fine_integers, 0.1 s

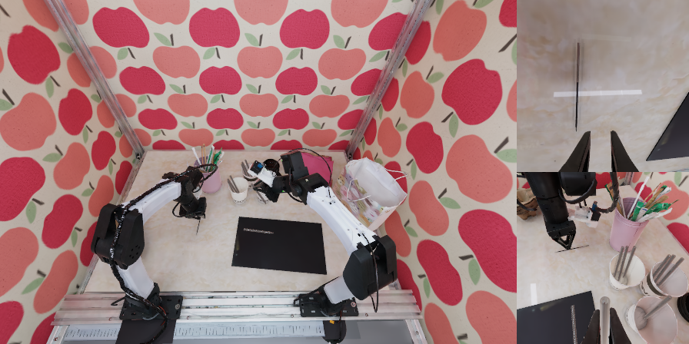R 341 -56 239, 32 74 -59, 93 -35 6, 7. L 312 172 65, -2 -19 -98, 9 -98 18, 18. Camera -114 -48 890, 63 -2 -78, -1 -100 1
34067,-5575,23904,-19941,-14264,-10619,741,31246,17239,6493,29532,1237,-370,1825

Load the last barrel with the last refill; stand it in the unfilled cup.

37739,-6348,24868,-21695,-11208,-11452,0,32999,19368,4101,31502,-799,1652,1914
